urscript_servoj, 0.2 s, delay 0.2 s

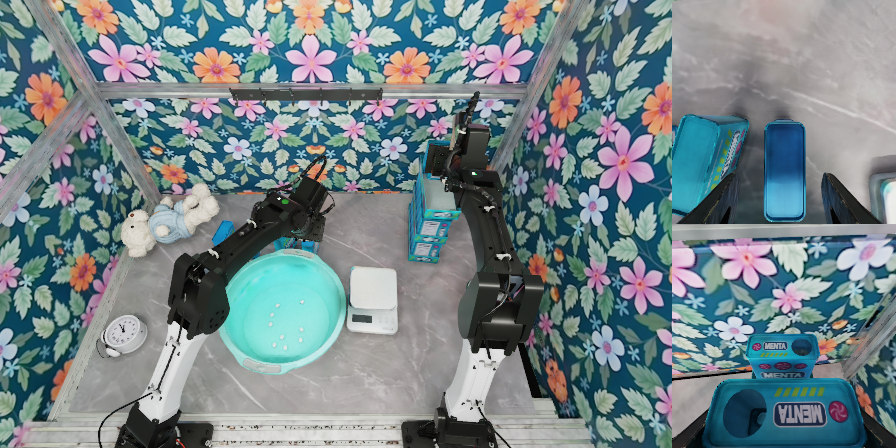R joints -4 111 111 -26 1 2, 578 -352 324, 89 -9 -45, -10 -99 0, 80. L joints -34 137 129 -55 -12 -20, 495 12 122, 49 -9 -87, -19 -98 -1, 59. Camera -112 -61 905, 63 -1 -78, -1 -100 0
servoj([-0.0780, 1.9316, 1.9368, -0.4574, 0.0141, 0.0264]) # right
rq_move(37) # right
servoj([-0.5881, 2.3869, 2.2559, -0.9516, -0.2024, -0.3566]) # left
rq_move(94) # left

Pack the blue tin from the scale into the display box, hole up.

servoj([-0.0719, 2.0257, 2.0029, -0.4344, 0.0203, 0.0278]) # right
rq_move(66) # right
rq_move(93) # left
